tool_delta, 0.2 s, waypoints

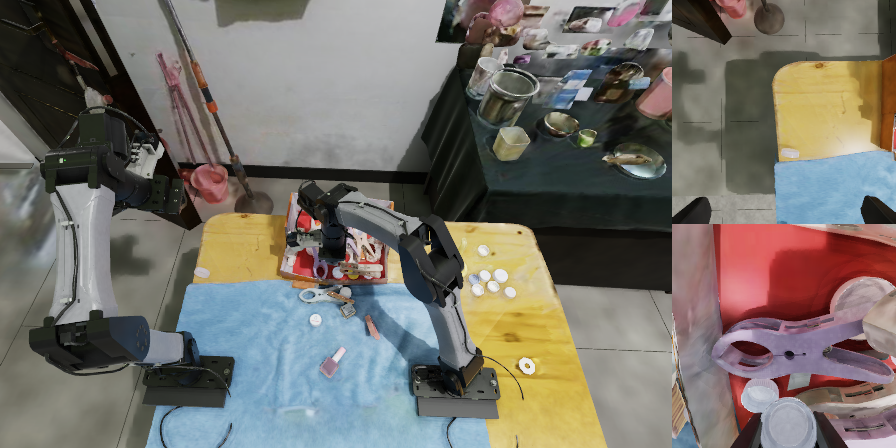R 12 857 466, -1 100 1, 5 -1 100, 31. L -349 611 461, 3 89 45, 100 -1 -6, 92. Camera 923, 2 83 55, 100 -3 0

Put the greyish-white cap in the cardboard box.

R497503528503498503494 L500500500
